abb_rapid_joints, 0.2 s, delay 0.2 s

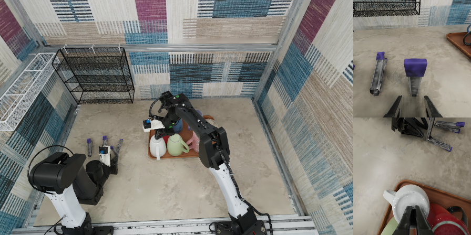R joints 30 141 138 -79 -35 -77, 389 30 119, -20 56 -81, 95 33 0, 8. L joints -7 108 9 78 0 0, 343 258 27, 92 -12 -38, -14 -99 0, 33. Camera -123 -58 883, 64 -1 -77, -3 -100 -2
T_ROB_R: MoveAbsJ [29.6,141.1,138.3,-79.0,-35.1,-76.8], vmax, fine, tool0;
T_ROB_R: g_MoveTo 7.7;
T_ROB_L: MoveAbsJ [-7.5,108.0,8.7,77.6,0.1,0.5], vmax, fine, tool0;
T_ROB_L: g_MoveTo 33.3;

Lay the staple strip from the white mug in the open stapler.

T_ROB_R: MoveAbsJ [29.6,140.0,140.6,-80.6,-36.3,-77.1], vmax, fine, tool0;
T_ROB_R: g_MoveTo 4.5;
T_ROB_L: g_MoveTo 34.3;
